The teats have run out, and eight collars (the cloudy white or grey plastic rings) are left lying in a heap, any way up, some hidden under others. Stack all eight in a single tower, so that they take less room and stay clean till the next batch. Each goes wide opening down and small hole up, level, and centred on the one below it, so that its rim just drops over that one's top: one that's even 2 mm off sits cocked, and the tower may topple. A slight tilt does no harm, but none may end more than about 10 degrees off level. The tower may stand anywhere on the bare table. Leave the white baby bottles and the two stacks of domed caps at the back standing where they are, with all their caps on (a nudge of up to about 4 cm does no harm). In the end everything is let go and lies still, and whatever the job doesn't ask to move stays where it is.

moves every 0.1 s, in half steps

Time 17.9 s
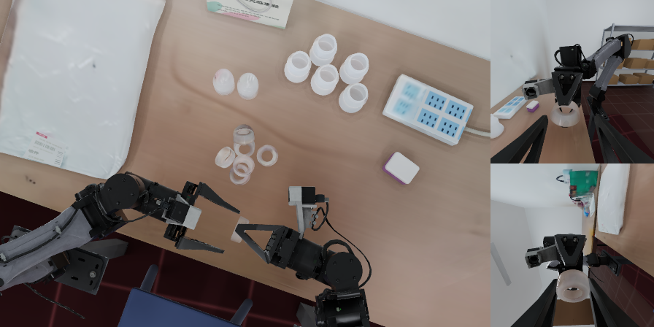C585 R501788247409504542504600498044 L496786244592498462462500407069

R563544469488488458490 L471524520501498518500
R564570461480484449490 L478544525502498532500
R562592451471480447490 L487552529504496544500
R561612447465478446490 L500560533506494550500
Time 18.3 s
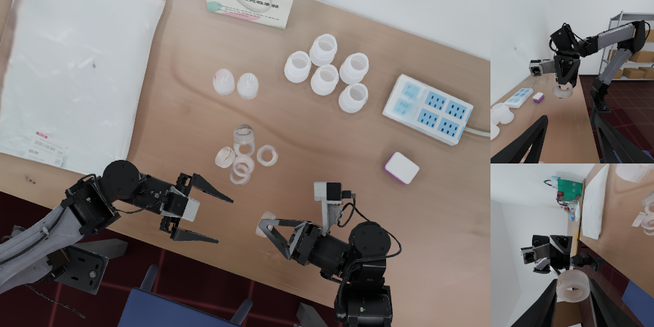C585 R510789249413522543524597499044 L494788248593508465465499406069

R567616444463478444490 L506574533504492554500
R547592440470480459490 L503576526501494545500
R547584436472480461490 L508590531499492547500
R549578436474482462490 L511594535499490549500
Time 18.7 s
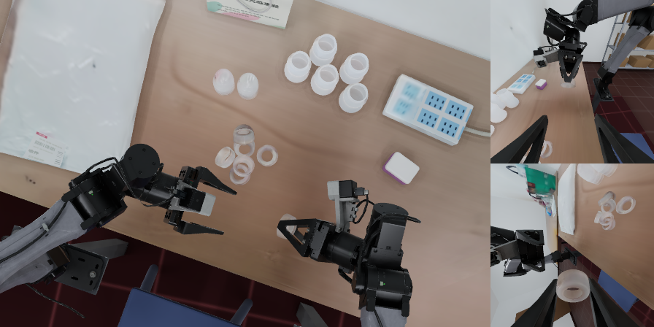C585 R521803247420549535549587490044 L496794252591529469469497405069

R541562447477486468490 L510574533502492540500
R550564452477488466490 L513572534504492540500
R552564451477486464490 L513576534504492542500
R545556457476488470490 L514570530501492538500
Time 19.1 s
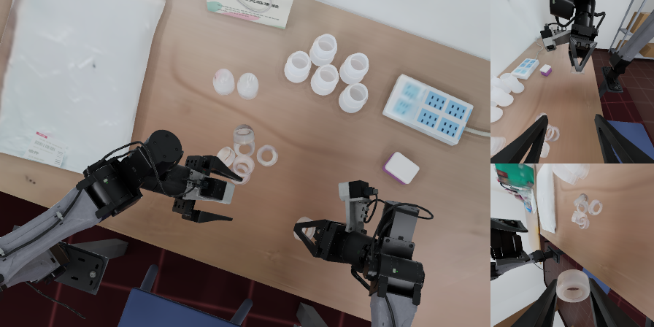C585 R530811246431565531565575488044 L499801258586545475475496403069

R553560457475488468490 L514576530502492540500
R554562455473488467490 L512578532503492544500
R548552456476490472490 L512570530501494538500
R550556456473490468490 L512574532502492540500
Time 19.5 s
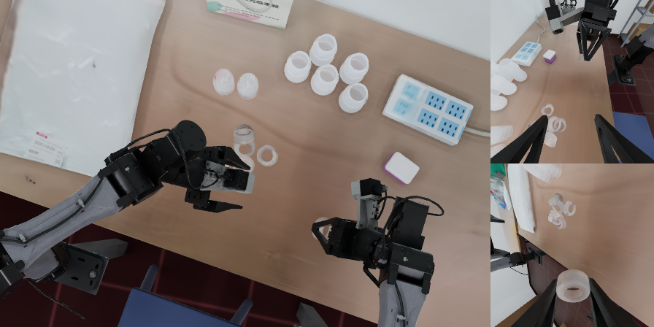C585 R540819246443578526578561487044 L502808264578559481480496402069

R554558453473490465490 L510582533503492544500
R544550455474490472490 L511570526501494538500
R550556456473492468490 L510576529502492540500
R555562457473490465490 L508580529503492544500
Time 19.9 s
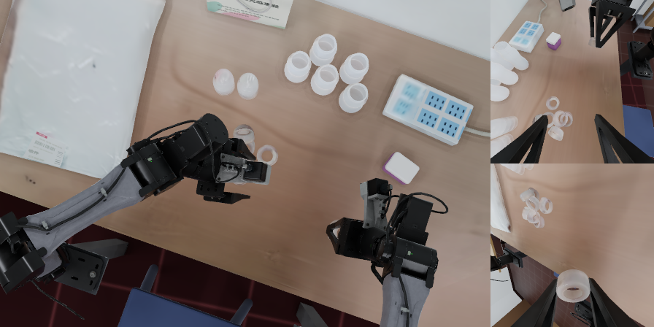C585 R548825244458589520588545485044 L506815269568572487484497401069

R543554459476492470490 L507570525501492538500
R547564458475492468490 L507578525500492543500
R551574459475492464490 L503584528501490547500
R539570458474492472490 L502574522500492541500
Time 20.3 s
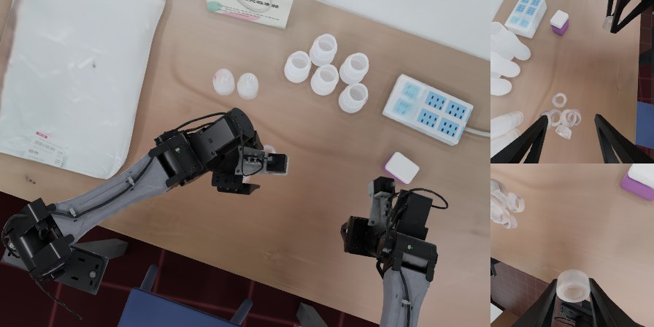C585 R555831244473595516594530485044 L509820274558581492488498401069

R536574454472492469490 L498582521500492543500
R534570455473492468490 L493584518499490545500
R528566456474492470490 L498578519500490541500
R520560455475492476490 L494580513498490541500
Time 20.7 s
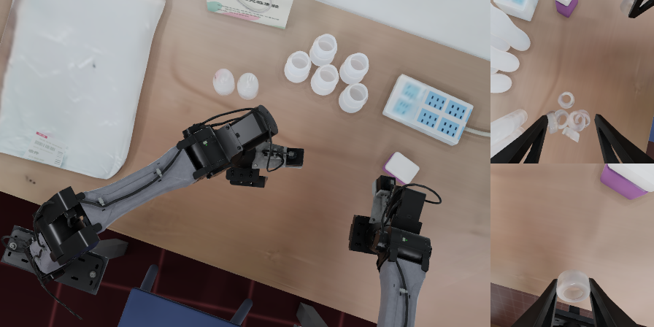C585 R562839244490599510598511485044 L513828279544590498491502400069

R514550457478494482490 L485576509497490539500
R507544454479496486490 L487566507497490535500
R503540453478496490490 L485562505494490534500
R499540453478496492490 L484560501494490530500
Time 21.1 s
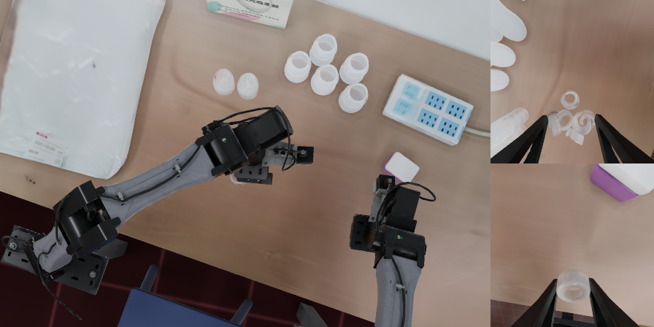C585 R565842244499600510599503486044 L514832281534594501493504400069

R497536452477496496490 L481554498493490526500
R492534451477498498490 L479556496493490526500
R490530451478498502490 L483554497493490526500
R488530449478498502490 L488556500493490528500
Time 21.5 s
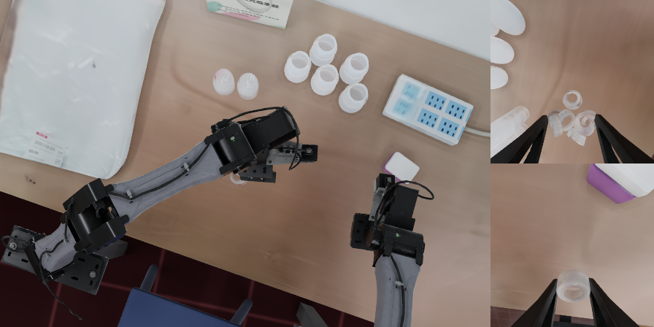C585 R566843245501600509599500487044 L515834282529596503494505400069

R488532447478498504490 L483556497493492526500
R488530447478498504490 L478552494492492524500
R486530448478498504490 L476546490492492520500
R486528450478498504490 L480542490491494516500
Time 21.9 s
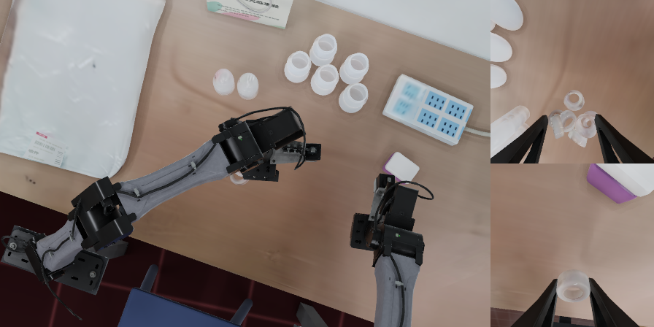C585 R566844245501600509599500487044 L515835283525597505495506400069

R486526448478498504490 L482542491491494516500
R486526448478498504490 L482542491491494514500
R489522455480498504490 L484538491492494514500
R492512467486498503490 L487524494494496509500
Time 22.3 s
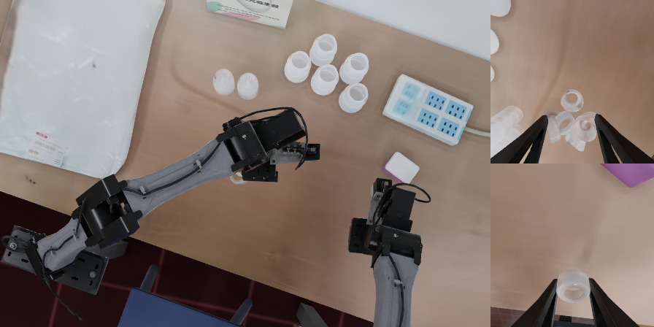C585 R565847241500600505599500487044 L514840282520598502497503400069

R493506475488498502490 L491512496497498505500
R494502481492498502490 L495504497
R498500488
R499500494
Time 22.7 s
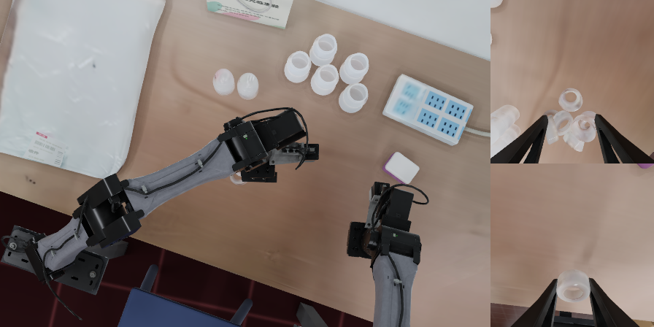C585 R565847239500600501599500487044 L513840282519598502498502400069

hold
hold
hold
hold
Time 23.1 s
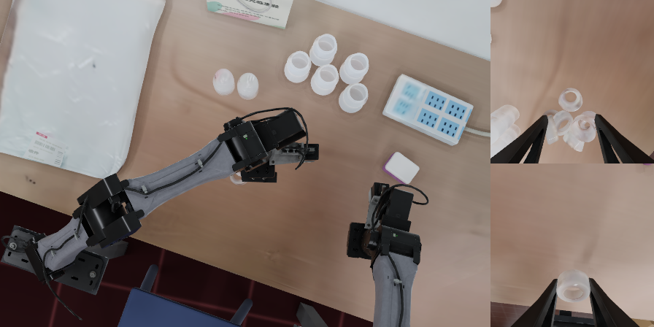C585 R564847239500600500599500487044 L513840282519598502498502400069

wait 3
L502496502
L502496502
R500506500 L504508501
R500512500 L507518503
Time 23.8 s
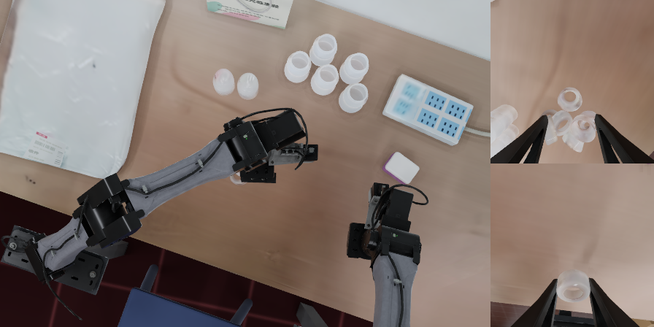C585 R564848238499600500599501488044 L512841281517598501498502400069

R500520502 L509530502
R502522508 L515534505
R505518513 L515530505
R505516517508500498490 L515534505
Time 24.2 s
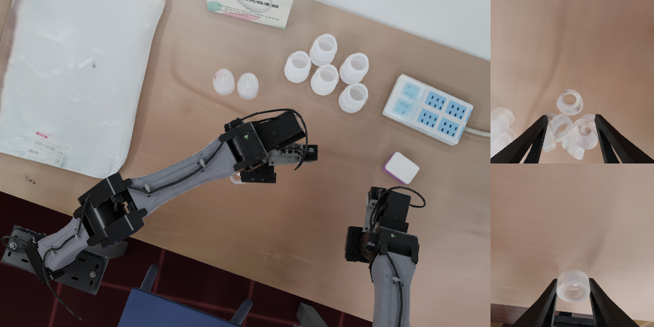C585 R564850236499600497599501488044 L513844282518598501498502400069

R506514519508500498490 L515536503501502496500
R506514519508500498490 L515536503
R506510519508502498490 L515530503
R506508519508502498490 L517526505
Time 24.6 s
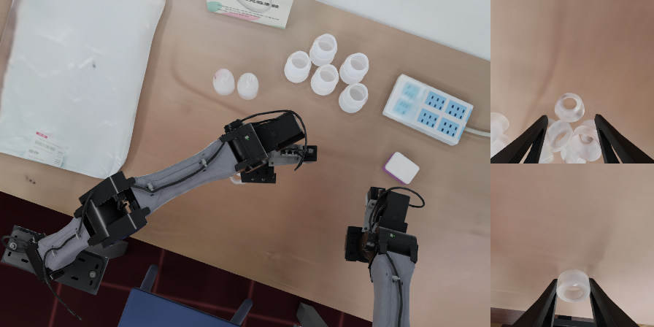C585 R564852236499600498599501488044 L513847282518598502498502400069

R506508519508502498490 L517526505
R505508517508502498490 L513528504
R505508515506502499490 L513530502
R505504515506502499490 L510528500
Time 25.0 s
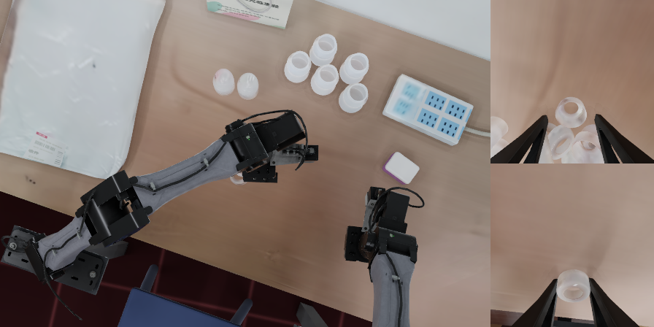C585 R564852236499600498599501488044 L514849282519598502498502400069

R505504517506502499490 L510524500
R505502517506502499490 L508520500
R505502517508502498490 L508518500
R505500517506502499490 L508518500
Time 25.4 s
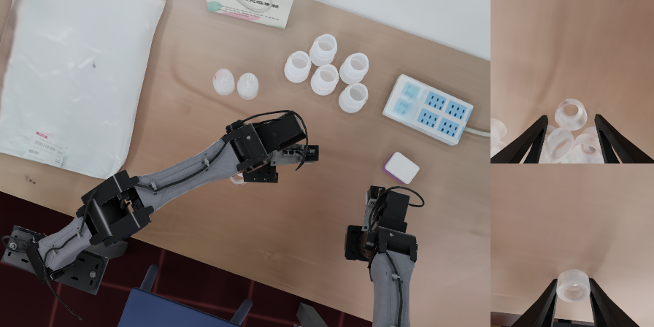C585 R564853237499600499599501488044 L514849282519598502498503400069

R505500513 L508518500
R502500508 L506516499
R501498506 L504508499
R501498504
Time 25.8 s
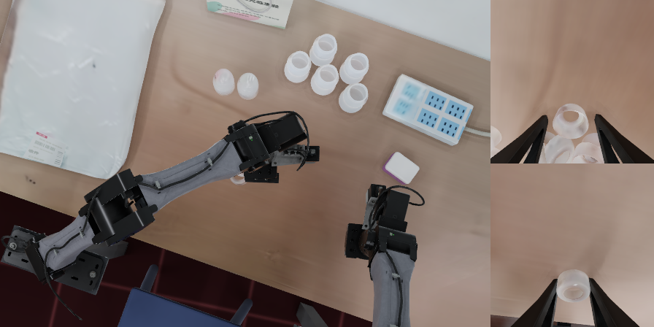C585 R564853238500600500599500488044 L515852282519598502498502400069

R501498504
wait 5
R500496502
R500496502
R500496502502500500517 L500498500500500500464
